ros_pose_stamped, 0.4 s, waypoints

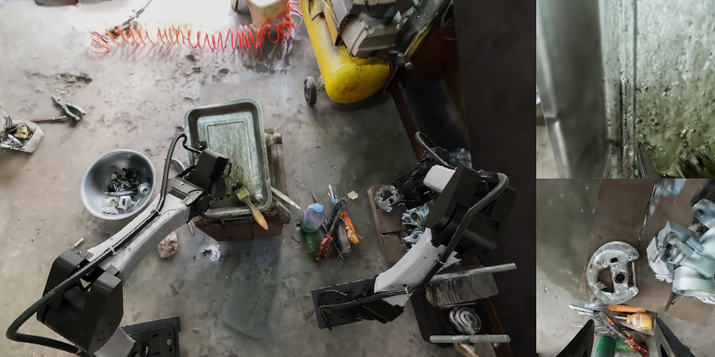R 278 -548 238, 3 -18 -98, -97 -24 1, 52. L 389 54 374, 47 -1 -88, -6 -100 -3, 22. Camera 109 -66 1156, 31 -6 -95, -18 -98 0
right_pose: {position: {x: 0.2776, y: -0.5480, z: 0.2379}, orientation: {x: 0.783, y: -0.615, z: 0.070, w: 0.063}}
right_gripper: {position: 0.0516}
left_pose: {position: {x: 0.3886, y: 0.0536, z: 0.3741}, orientation: {x: -0.970, y: 0.034, z: -0.240, w: 0.005}}
left_gripper: {position: 0.0218}

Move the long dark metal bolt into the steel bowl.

right_pose: {position: {x: 0.2773, y: -0.5481, z: 0.2378}, orientation: {x: 0.783, y: -0.615, z: 0.070, w: 0.063}}
right_gripper: {position: 0.0511}
left_pose: {position: {x: 0.3889, y: 0.0522, z: 0.3678}, orientation: {x: -0.970, y: 0.030, z: -0.242, w: 0.004}}
left_gripper: {position: 0.0226}
